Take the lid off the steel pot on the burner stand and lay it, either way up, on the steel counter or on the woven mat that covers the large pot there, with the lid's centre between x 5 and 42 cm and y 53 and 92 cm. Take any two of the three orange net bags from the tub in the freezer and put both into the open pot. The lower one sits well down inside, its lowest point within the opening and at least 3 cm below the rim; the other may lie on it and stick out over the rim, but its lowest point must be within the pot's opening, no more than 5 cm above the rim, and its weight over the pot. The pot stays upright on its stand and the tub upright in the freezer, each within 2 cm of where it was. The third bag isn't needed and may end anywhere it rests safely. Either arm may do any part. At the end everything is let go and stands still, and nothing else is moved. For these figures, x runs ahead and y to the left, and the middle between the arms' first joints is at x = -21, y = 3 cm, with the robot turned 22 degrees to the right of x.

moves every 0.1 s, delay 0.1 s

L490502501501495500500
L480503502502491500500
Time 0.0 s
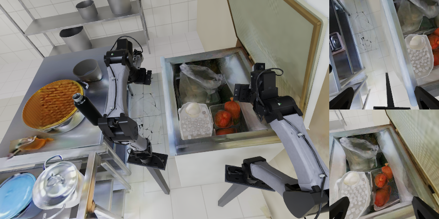C553 R571642375516556581598499481092 L452643401508589545598500481092

L460506501505482500500
L445505500508476500500
L431505496512469501500
L423503494514466503500
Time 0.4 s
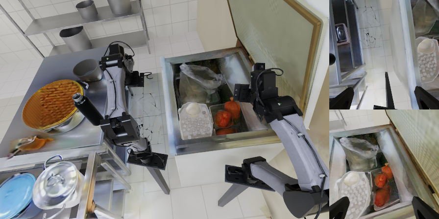C553 R571642375516556581598499481092 L436648400498589546600500505092

L419505488515464505500
L418505485515464506500
L419506479515465508494
L420505475515465509494
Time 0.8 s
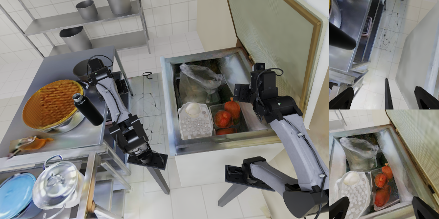C553 R571642375516556581598499481092 L410655392476584548590500544090

L422505469514466511493
L423504465513466512500
L426503458512467513494
L428503454511468514500
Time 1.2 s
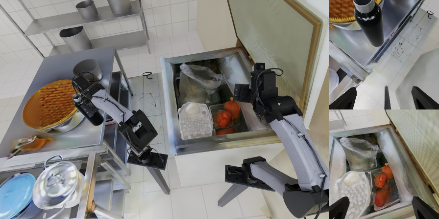C553 R571642375516556581598499481092 L387663379454580540567501574082

L433503448510469515493
L436503445509470516495
L439504440508470516493
L442504437506471516495
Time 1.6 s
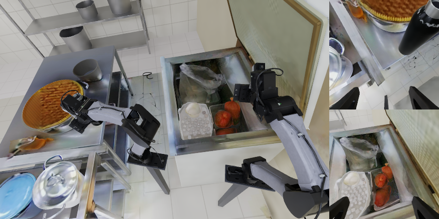C553 R571642375516556581598499481092 L369670359437573525537501593074

L446507433505472516492
L449510430504472515494
L456509429503474515492
L459506430502475516495
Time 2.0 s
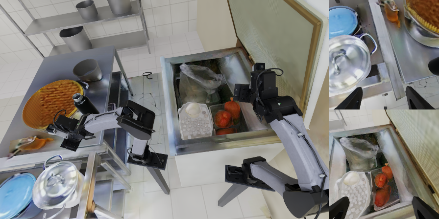C553 R571642375516556581598499481092 L355678335427568505507500600064

L467502438501479515494
L472499446500482514500
L479495459500487513500
L484494468499490511500
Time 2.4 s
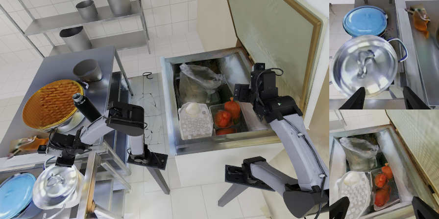C553 R571642375516556581598499481092 L349683318422562490487500599058

L488492480499493509500
L491491488499496507500
L493492493500497506500
L495494493500497504500
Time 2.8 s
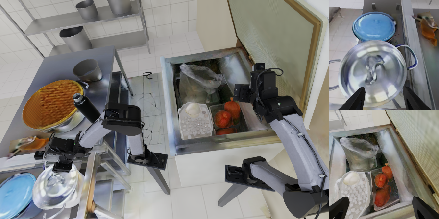C553 R571642375516556581598499481092 L347682314420559487484500599058

L496495494500497504500
L497495494500497503500
L497496494500498503500
L497496494500498503500
L497496494500498503500
L497496495500498503500
L497496495500498503500
L497496495500498503500
L497496495500498503500
L497496495500498503500
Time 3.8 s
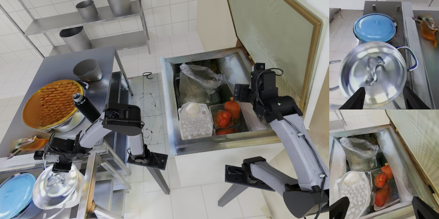C553 R571642375516556581598499481092 L346682314420558486483499599058

L497496495500498503500
L498498496
L498499498
hold
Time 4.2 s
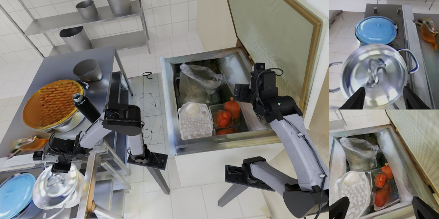C553 R571642375516556581598499481092 L346681313418556486482499598058

hold
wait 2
L496507497498501497500
L492514496496502495500
L485525492495503491492
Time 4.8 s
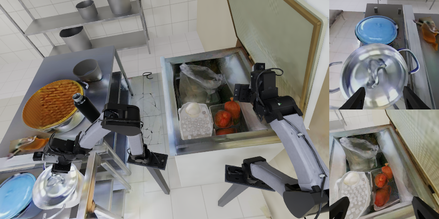C553 R571642375516556581598499481092 L345685312420559485481499598058

L478527489493504490492
L473523487495503492492
L473520488496502494495
L477514490497502496500
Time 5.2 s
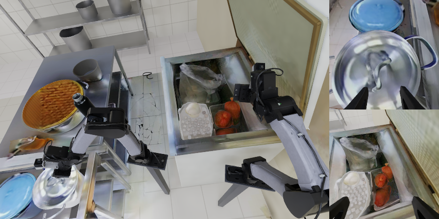C553 R571642375516556581598499481092 L340698309429569485483504598047

L479510492498501497500
L481505493
L483503494498501499500
L487499496
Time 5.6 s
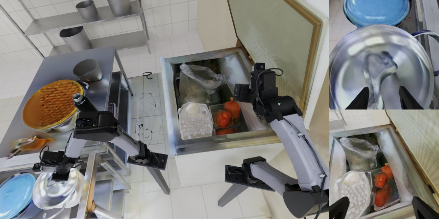C553 R571642375516556581598499481092 L337704307432572484483505598047

L489494497
L492492498498502501460
L493492498498502501460
L493493498498502501476
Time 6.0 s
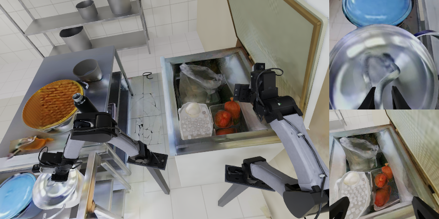C553 R571642375516556581598499481092 L335704306433572482482507598013

L494495502500502500488
L494495502501502500488
L494494502501502500488
L494495503
L495495502
L494495502
L494495502
L494495502
L495495502
L495495502
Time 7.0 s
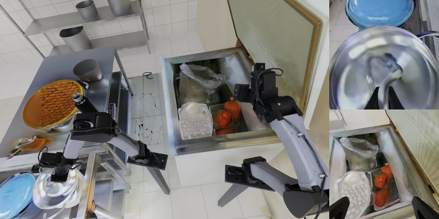C553 R571642375516556581598499481092 L335704306433572482482508598013

L495495502
L495494502
L495495502
L495495502
L495495502
L495495502
L491477500499501505490
L487458497498500509490
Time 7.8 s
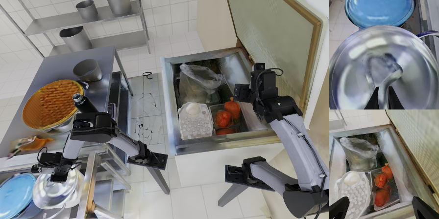C553 R571642375516556581598499481092 L335704306434573482482508598013

L487436497498500510490
L488415497497500512490
L485391504497503513490
L484380511497505513490
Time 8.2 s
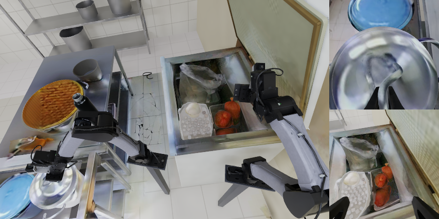C553 R571642375516556581598499481092 L332691305432571482482508598013

L474399534498514511490
L469426556498522507490
L467461580499530503490
L463485591499534501490
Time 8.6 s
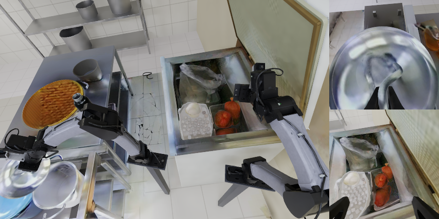C553 R571642375516556581598499481092 L321663316422562491495508600013

L466499594499534500490
L469498593499533502490
L473487594499533506490
L475477596500533509490
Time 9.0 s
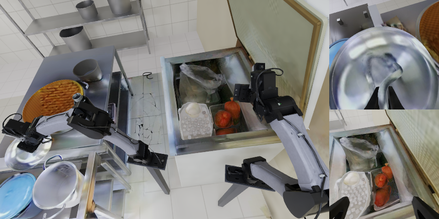C553 R571642375516556581598499481092 L310670344427567515527507596013

L480474598501532510490
L485476600502532510490
L490485598502530508490
L492492596502528507490
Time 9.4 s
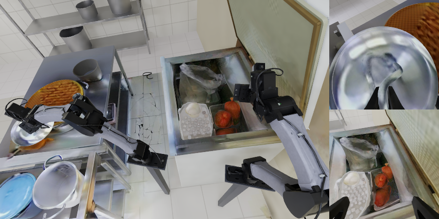C553 R571642375516556581598499481092 L303668373432563537554509584013

L492503580501522505490
L490511566501516504490
L494520542500510501490
L497526526499506499490
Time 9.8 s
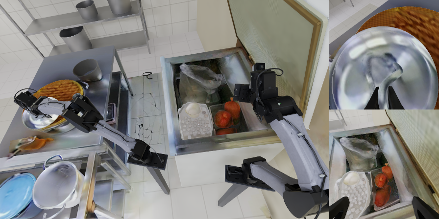C553 R571642375516556581598499481092 L300676395440564548567508573013

L502527512498504497490
L504524507497503497490
L504511507498503499490
L503503506
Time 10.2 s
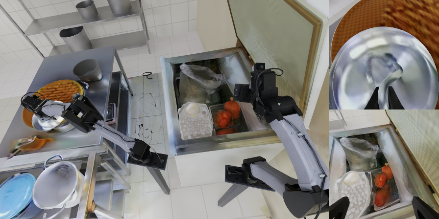C553 R571642375516556581598499481092 L300686396444568547568506573013

L503503506
L503503506
L503503506
L503503506
L503503506
L503503506
L502503504
L502503504
L502503504
L502503504
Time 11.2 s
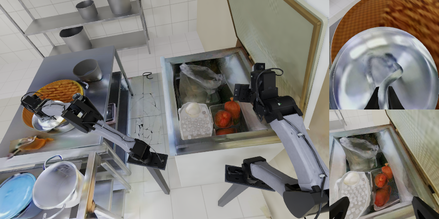C553 R571642375516556581598499481092 L300686396444568547569507572013

L502503503
L501503503
L501503502
L501503502
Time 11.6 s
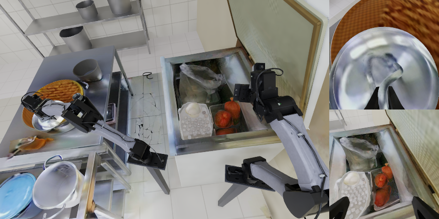C553 R571642375516556581598499481092 L300686396444568547570508571013

L501503502
L501503502
L501503502
L501503502
L501503502
L501503502
L501503502
L502502502501500499533
L502501501501500499533
L505492497501500500527
L507482491
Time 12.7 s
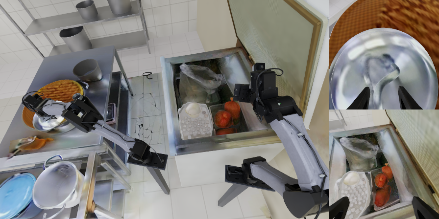C553 R571642375516556581598499481092 L301686398445569547570508571046

L515462481501498500509
L523439474501498500507
L540422462499496499508
L552412450498494498505
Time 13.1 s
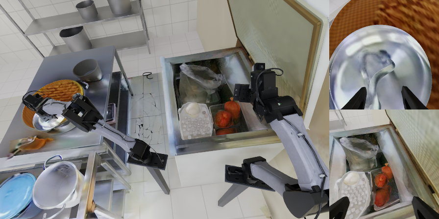C553 R571642375516556581598499481092 L305681396447570547571507571056

L565425438495491495500
L572444431492487492500
L581468433488486487500
L586481437486485485500
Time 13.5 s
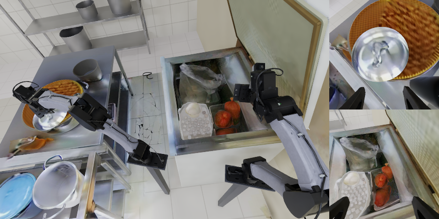C553 R571642375516556581598499481092 L324660382446574540566508574059

L592487452486487484500
L598489466487490484500
L601492487488495485500
L602497502490500485500
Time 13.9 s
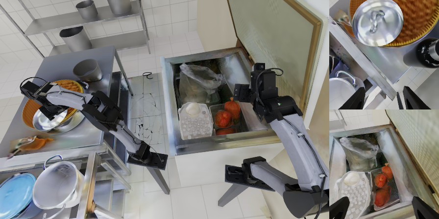C553 R571642375516556581598499481092 L350656376454584529564508577059

L598505511491504486500
L593510514492506488500
L588513516493508489500
L585512518494510491500
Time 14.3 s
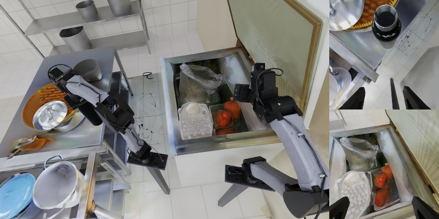C553 R571642375516556581598499481092 L379659389470590530576504565059

L583512514495511492500
L583512510495511493500
L583513501494512494500
L583512496494512494500
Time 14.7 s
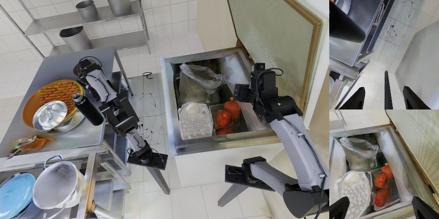C553 R571642375516556581598499481092 L407664402484593532589499545059

L582514490494512495500
L580515487494512496500
L578517486493512496500
L575517488494511497500
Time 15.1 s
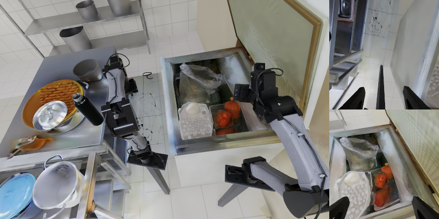C553 R571642375516556581598499481092 L438671405498596529597495522059

L572518492495509498500
L570520496496508498500
L568523501496505498500
L567525504496504499500
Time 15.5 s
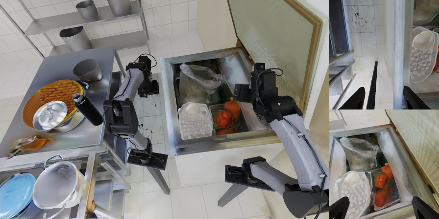C553 R571642375516556581598499481092 L467676405508597524600491502059

L568524503497502499500
L569519504499501499500
L570512502501500498500
L571508501502500498500
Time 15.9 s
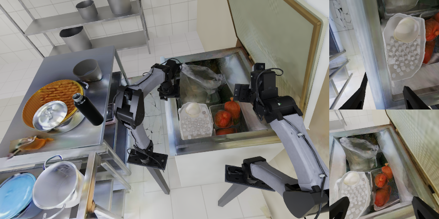C553 R571642375516556581598499481092 L494687405512598516599489490059

L570510494501500498500
L568514489500500499500
L564521483500499500500
L561526480500499500500
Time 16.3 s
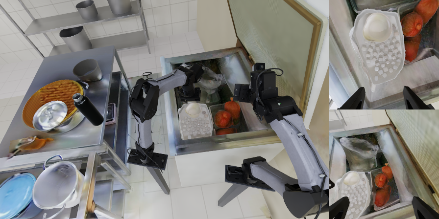C553 R571642375516556581598499481092 L521695399516598513597487481059

L556533479500498501500
L554538479500498502500
L548545482500497502505
L544551483500497503505
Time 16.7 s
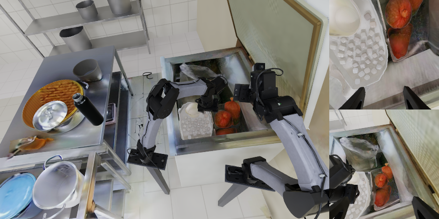C553 R571642375516556581598499481092 L543710389515599507596487475061

L537554486500497503505
L533555489501497503500
L526546492501497503500
L522538494502496503500
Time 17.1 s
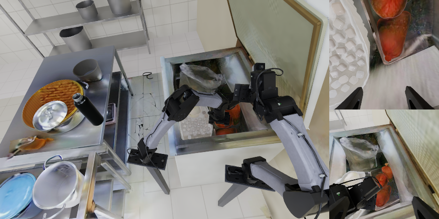C553 R571642375516556581598499481092 L554730381512599504595489472065

L515525498502496502500
L509516501503496502500
L501505505503496502500
L497499508503495503500
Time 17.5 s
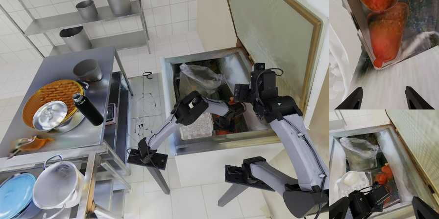C553 R571642375516556581598499481092 L561741377512599503595489471065

L494495509503495503500
L493495509502496503500
L490497508502496504500
L490497508502496504500
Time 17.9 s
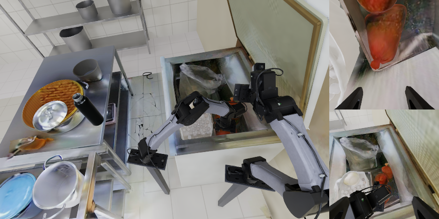C553 R571642375516556581598499481092 L562741377513599503595488472065

L490497508502496504500
L490497508502496504500
L490497508502496504500
L491497507502497504500
L492497505501498503500
L492498502500499503500
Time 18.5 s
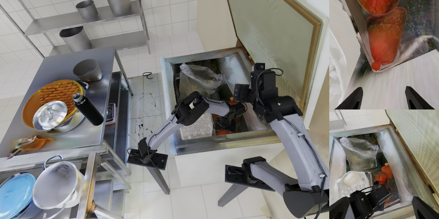C553 R571642375516556581598499481092 L563740379513599506596489473065

L492499501500499503500
L492499501500499503500
L492498501500499503500
L492498500499499503500
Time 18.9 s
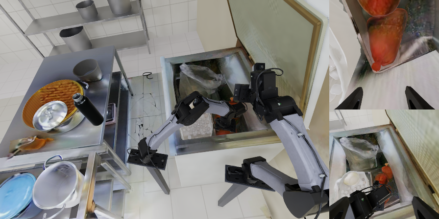C553 R571642375516556581598499481092 L562740379513599506596490473065

L492499500499499503500
L492499500499499503500
L492499500499499503500
L492498500499499503500
L492498500499499503500
L493499501
L494498501
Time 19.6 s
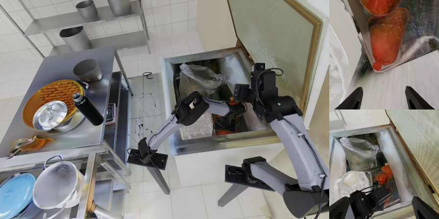C553 R571642375516556581598499481092 L562740379512599506596490474065

L495498501
L495498501
L495498501
L495498501
L495498501
L496498501
L497498502
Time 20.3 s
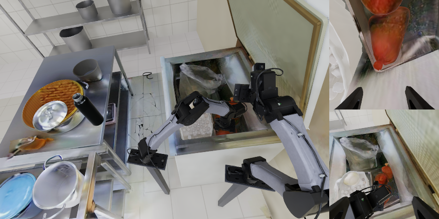C553 R571642375516556581598499481092 L561741378511599506596491474065

L497498502
L497498502
L497498502
L496498502
L497498502
L497499502
L497498502
L497498502
L496507501500500502500
L495516501499500503500
L494533500498500506490
L493546499497500507490
L492551498497500508488
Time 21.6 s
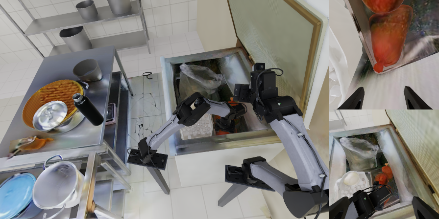C553 R571642375516556581598499481092 L561748378507600504596494474056

L491549498497500507493
L495538499498500505495
L497529500499500504500
L498522500
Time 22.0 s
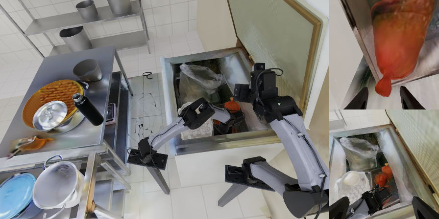C553 R571642375516556581598499481092 L559761377501600502597500474049

L497519500499500502500
L496513499
L496508499
L496506499
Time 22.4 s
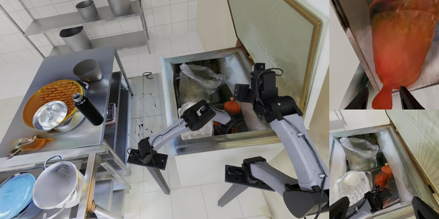C553 R571642375516556581598499481092 L559766378500600501597501474048

L496506499
L496506499
L496506499
L496506499
L496506499
L496506499
L496506499
L496506499
L497505499
L497505499
L496505499
L496505499
L496505499
L497505499
L496505499
L496505499
L497505499
L497505499
L497505499499500501460
L497504499499500501460
L494506500500500502472
